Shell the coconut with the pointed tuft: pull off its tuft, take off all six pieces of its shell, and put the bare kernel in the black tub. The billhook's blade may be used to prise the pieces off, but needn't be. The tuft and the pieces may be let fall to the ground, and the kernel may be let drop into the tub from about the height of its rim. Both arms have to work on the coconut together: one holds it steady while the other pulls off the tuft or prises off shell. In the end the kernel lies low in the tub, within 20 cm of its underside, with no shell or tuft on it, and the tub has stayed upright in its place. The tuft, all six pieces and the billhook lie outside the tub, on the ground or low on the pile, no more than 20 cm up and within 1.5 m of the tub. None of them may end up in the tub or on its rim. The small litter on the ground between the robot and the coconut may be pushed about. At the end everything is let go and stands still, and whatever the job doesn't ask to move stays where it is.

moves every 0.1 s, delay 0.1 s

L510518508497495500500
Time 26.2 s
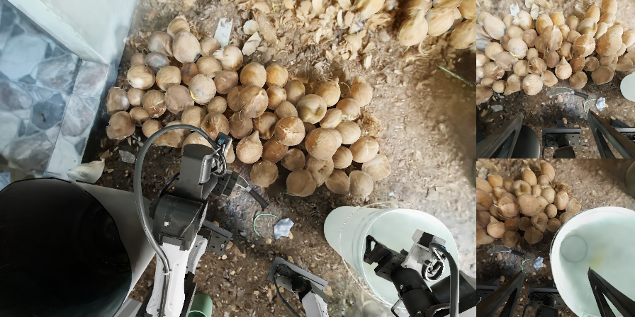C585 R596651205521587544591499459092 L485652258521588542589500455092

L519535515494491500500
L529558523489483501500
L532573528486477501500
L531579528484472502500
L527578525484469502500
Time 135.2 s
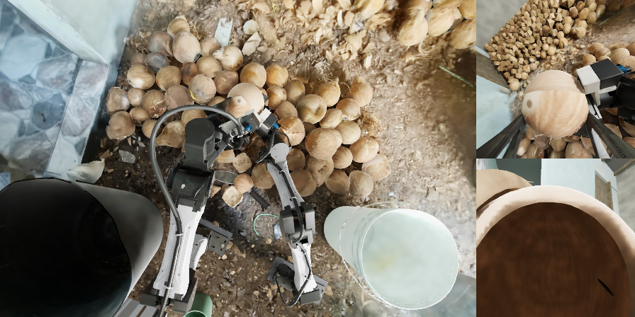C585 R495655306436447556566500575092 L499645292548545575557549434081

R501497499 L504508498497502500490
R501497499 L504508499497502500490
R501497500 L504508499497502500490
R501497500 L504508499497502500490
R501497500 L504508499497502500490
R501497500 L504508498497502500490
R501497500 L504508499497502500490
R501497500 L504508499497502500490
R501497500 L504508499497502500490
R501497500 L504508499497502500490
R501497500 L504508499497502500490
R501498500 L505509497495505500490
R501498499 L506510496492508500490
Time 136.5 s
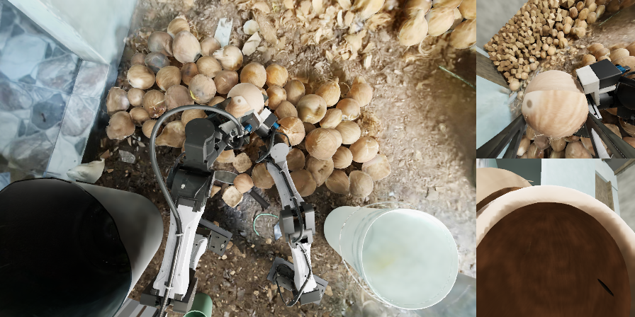C585 R495655306436447555565501576092 L499644292549546575557548433081

R501498500 L507511495490511499490
L509512494489514499490
L509512493488515499490
L509513493488517499490
R502500498502499498490 L510513492488518499490
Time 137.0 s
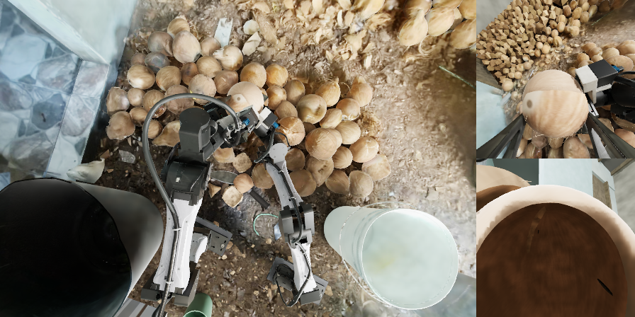C585 R495655307438446557566504575091 L499643293552552568553542426082

R502500497502499497490 L510513492488519498490
R501499497503499497490 L508511499490517498490
R491499493504499496490 L502504509493513499490
R482499489505497495490 L493490516500509500490
R478500487505496494490 L488486518503507501490
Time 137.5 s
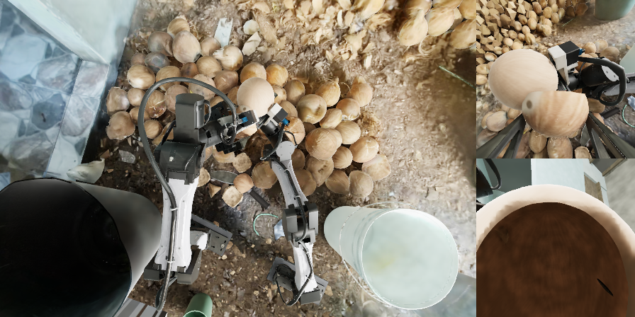C585 R502655310442446561568508573091 L502648286567563539535519408081

R479500488505496494490 L486484519506505502490
R482501490504497495490 L484483518507503503490
R485501491503497495490 L483484517508501503490
R489501493502497496490 L482485517508499503490
R494502497500498498490 L487489515508499503490
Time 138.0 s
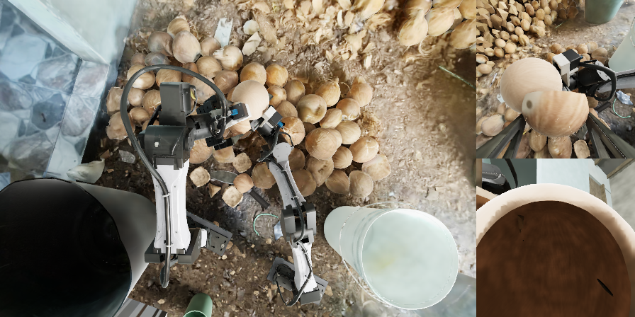C585 R497654307438445557567501574091 L496644287570564533530515406081

L494490513508500502490
R502501502 L497492512508501502490
R503501502 L498492511508501502490
R503501502 L498492511508500502490
R503501502 L498492511507500501490
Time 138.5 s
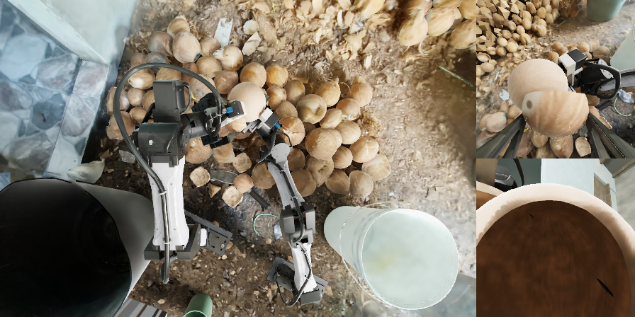C585 R496655306437446555566500575091 L495643288569564534530517406081

R504500503 L498494509505500501490
R506500504498502502490 L498497506503500501490
R509500505498502502490 L499499504
R510500506498503502490 L499500502
R510500505498503502490
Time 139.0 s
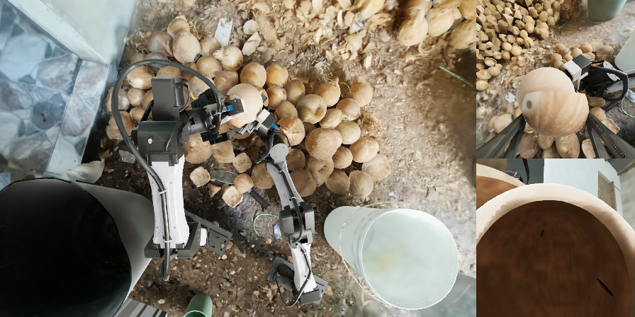C585 R494655305435447554564499577091 L495642290570562536529521407081

R509501506498503502490
R509501506498502502490
R508501505
R505501504
R504501503
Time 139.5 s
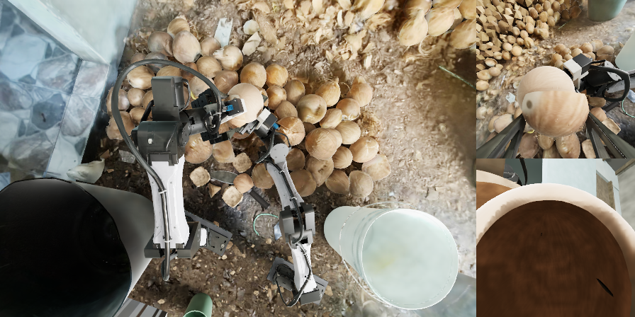C585 R495654305436446555565501576091 L495642291570562536529522407081

R503501502
R503501502
R503501502
R502501501
hold
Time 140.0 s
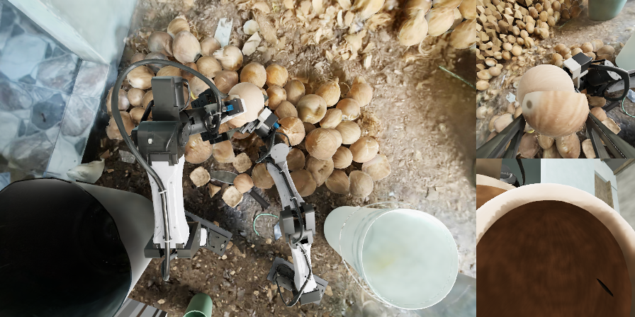C585 R495655306437446556565502576091 L495642291569562536529522407081

hold
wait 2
L496493498
L492486497
L487485494
L482490494
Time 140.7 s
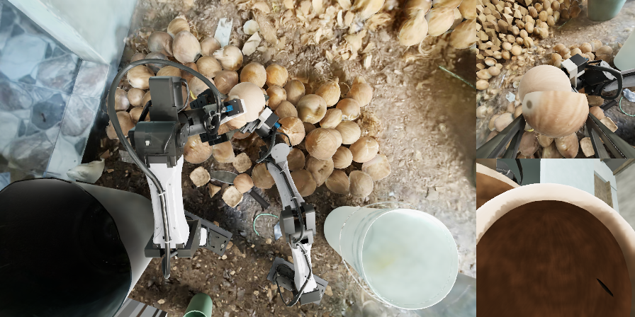C585 R496655306437447556565502576091 L494639289569563536529522407081

R499495498501501499490 L475499485500493498490
R499490496501502499490 L470504478500487495490
R499481492501503499490 L467509462499477492490
R499471488501504500490 L468508451499469490490
R495463481502504500490 L476521451496464487490
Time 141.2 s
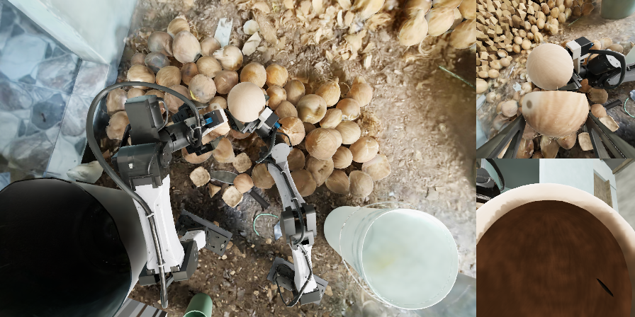C585 R496653306437448558566503575091 L481641280562558553548525416081

R491459475503503501490 L481536458492460485490
R480461466 L483562465488456482490
R469465460 L482580470487452481490
R462468454502500500490 L483592470487452481490
R460468451 L481595472488452482490
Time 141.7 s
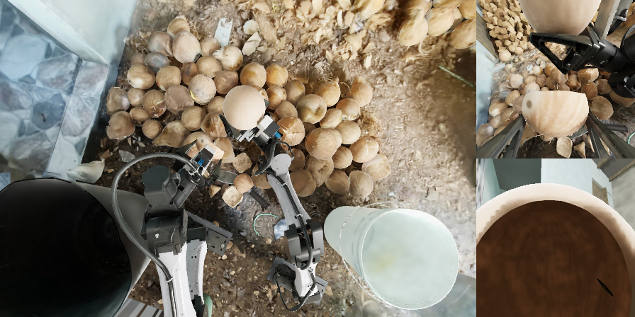C585 R490636293439445557568502574091 L478662264539549578584515448081

R461469451 L478591471489458485490
R463469452501502500490 L476584470492464489490
R462469451 L478572466495474493490
R461470449500502499490 L483560462497483496490
R457472444500500499490 L488536475499489498514
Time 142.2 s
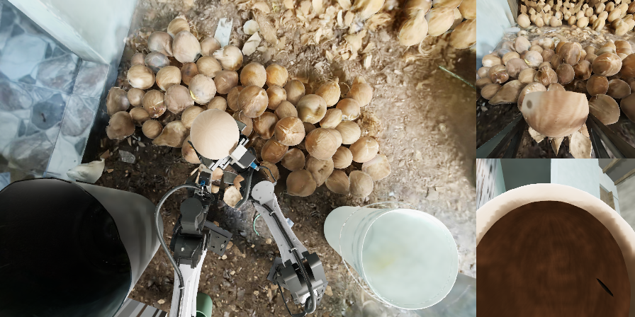C585 R474620273439443555566502575091 L474695249517552584598501479081

R454471439500498498490 L492518490499493499511
R452472434500497498490 L493508498499494499508
R451474431500496498490 L494508498498496500500
R451478431501495497490 L495508498498497500500
R451483434500494497490 L496509498497497500500
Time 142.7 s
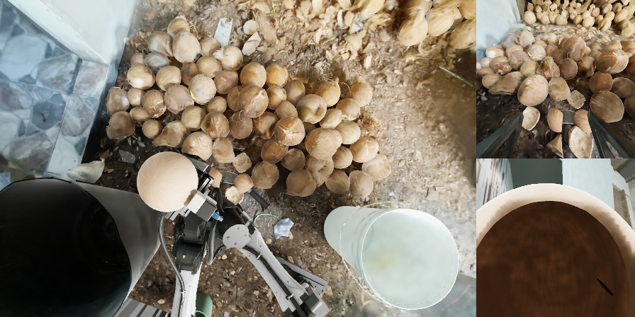C585 R455606248435443551561502580091 L473697247515551585599500483091

R450487434500493496490 L497507498498498500500
R448485431500492496490 L498505499
R450479424501490497490 L499502500
R455472417502488498490
R463473420503487498490
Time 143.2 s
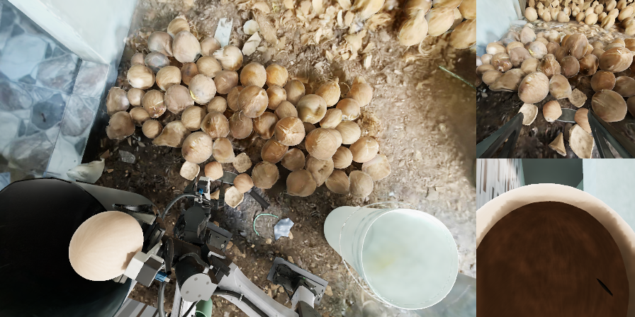C585 R432603220424451544549503587091 L472699247513552584599499485091

R469476425502488498490
R469483436502489497490
R466488445501489497490
R461495458501491495490
R452510471500492492490
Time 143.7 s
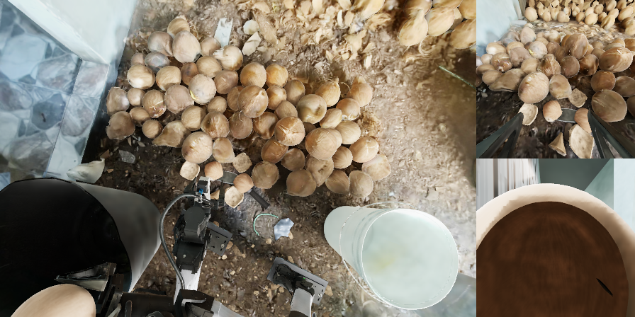C585 R419594192416455530533502594091 L472699247513552584599499485091

R449535487498495484490
R451551498496497478490
R462557500495498474490
R473551498495498474490
R488541493495497476490
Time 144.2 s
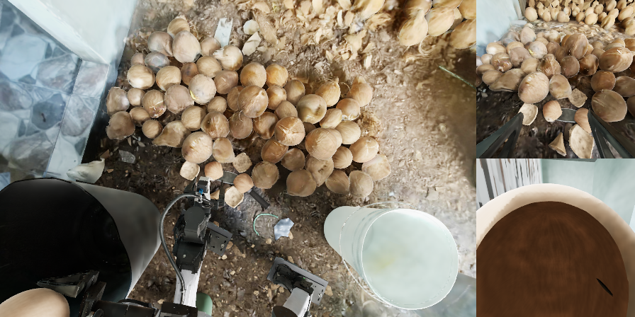C585 R406605190406482530530501595091 L472699247513552584599499485091

R496534491496497478490
R504533489496497478490
R509533487495496477490
R504521489498496486490
R495506491500496497490
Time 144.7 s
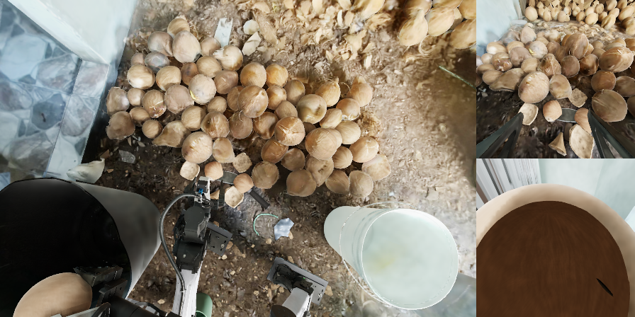C585 R411621189407523530530501595091 L472699247513552584599499485091

R490502493501496501490
R489505493501496500490
R489505493501496500514
R489506493501496500500
R489511493501496499500
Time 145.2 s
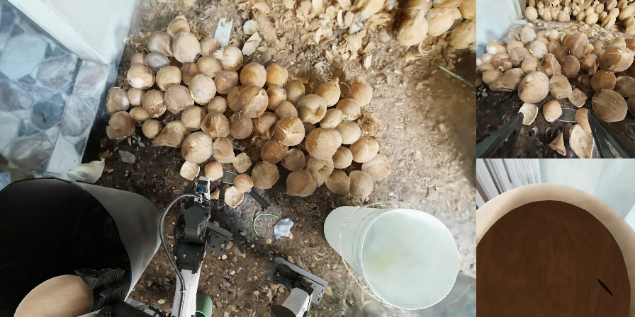C585 R412618188407522530530500595091 L472699247513552584599499485091

R489514494500497498500
R491513495500498497500
R495510497
R498504499
R500504500
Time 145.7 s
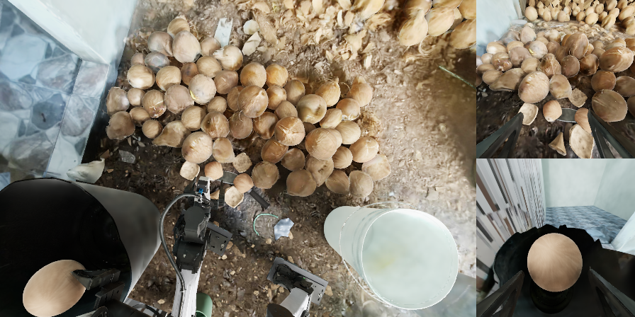C585 R409619187406521528528499596092 L472699247513552584599499485091

R499512500499500496500
R499512500499500496500
R499512500499500497500
R499509500
R499509500
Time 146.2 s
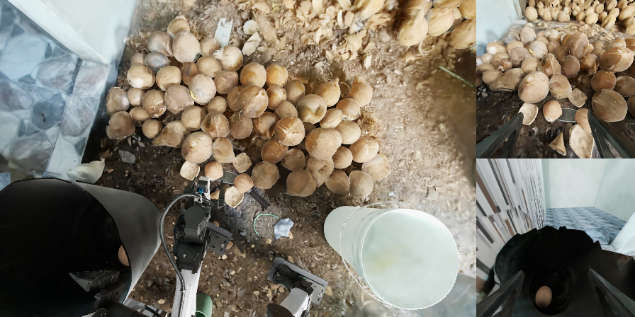C585 R409619187406521528528499596092 L472699247513552584599499485091

R500504500
hold
hold
hold
hold
